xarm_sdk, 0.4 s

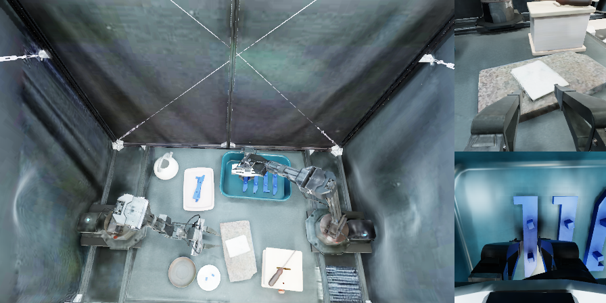R 247 -92 19, -1 0 -100, -8 -100 0, 19. L -61 35 70, -14 -97 -18, -99 15 -1, 34. Camera -219 19 1258, 45 -1 -89, 2 -100 2
right.set_servo_cartesian([246.7, -92.0, 18.8, 179.7, 0.4, -4.3])
right.set_gripper_position(270)
left.set_servo_cartesian([-60.9, 34.8, 69.9, -177.7, -79.5, -100.6])
left.set_gripper_position(468)

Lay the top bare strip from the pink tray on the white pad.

right.set_servo_cartesian([244.2, -94.1, 21.0, 179.6, 0.4, -3.8])
right.set_gripper_position(421)
left.set_servo_cartesian([-60.9, 34.7, 70.0, -177.6, -79.6, -100.7])
left.set_gripper_position(473)
